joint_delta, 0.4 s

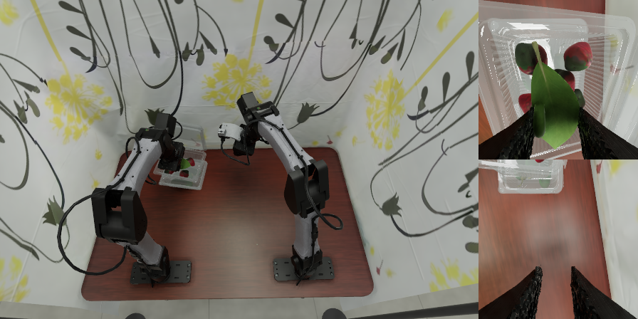R joints 23 111 108 -71 -16 -54, 374 -28 190, 13 36 -92, 98 -21 6, 31. L joints -7 93 79 -59 2 -85, 354 193 149, 28 -6 -96, 93 -22 29, 41. Camera -176 -32 969, 55 0 -84, -2 -100 -1

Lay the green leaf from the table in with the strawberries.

R500500500500500500501 L498504480527509512514
